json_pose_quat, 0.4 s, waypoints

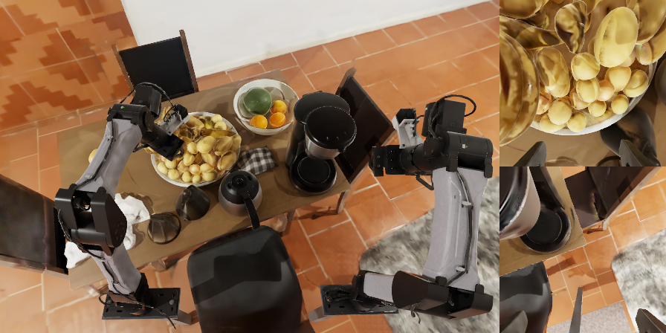R 274 -351 303, 45 2 -89, 1 -100 -2, 92. L 412 230 177, 28 -21 -94, -59 -81 0, 62. Camera -103 4 934, 51 -1 -86, -2 -100 0
{"right": {"position": [0.274, -0.351, 0.303], "rotation": [0.009, -0.972, -0.001, -0.234], "gripper": 0.092}, "left": {"position": [0.412, 0.230, 0.177], "rotation": [0.056, 0.937, -0.303, 0.166], "gripper": 0.062}}

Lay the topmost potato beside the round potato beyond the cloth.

{"left": {"position": [0.457, 0.154, 0.164], "rotation": [0.077, 0.892, -0.415, 0.162]}}
